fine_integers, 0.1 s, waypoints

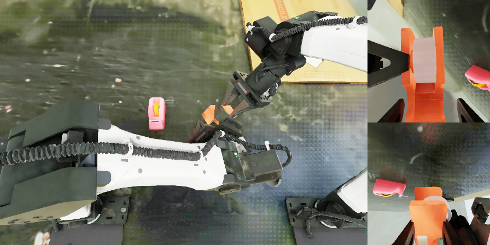R 245 -56 131, -30 56 -77, -88 -48 -2, 34. L 217 -1 143, 95 10 -30, -30 59 -75, 68. Camera -30 61 595, 45 1 -89, 1 -100 0
24484,-5560,13062,-22943,13455,8169,3395,21714,-81,14344,-9293,16703,-5457,6794

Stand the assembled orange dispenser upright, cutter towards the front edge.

24517,-5609,13046,-23050,13330,8220,0,21858,-928,14426,-9480,16673,-5937,6918
